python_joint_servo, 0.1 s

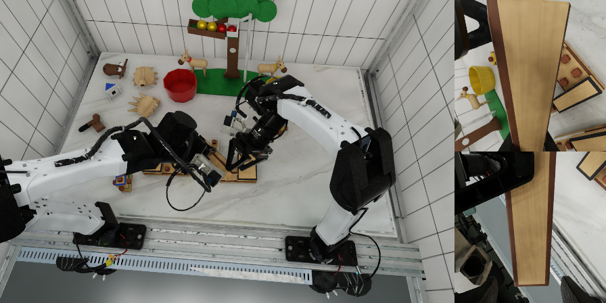R joints 35 99 84 -84 -45 -7, 167 -47 191, -50 52 -69, 40 -57 -72, 56. L joints -51 70 47 -23 2 84, 214 29 167, 40 -57 -72, -53 50 -68, 22. Camera -147 -41 847, 48 3 -88, 7 -100 1
right.servo_j([0.605, 1.732, 1.461, -1.463, -0.782, -0.125])
right.gripper.move(0.056)
left.servo_j([-0.887, 1.213, 0.824, -0.403, 0.036, 1.471])
left.gripper.move(0.022)

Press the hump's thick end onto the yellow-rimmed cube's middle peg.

right.servo_j([0.628, 1.723, 1.415, -1.354, -0.788, -0.083])
right.gripper.move(0.055)
left.gripper.move(0.000)
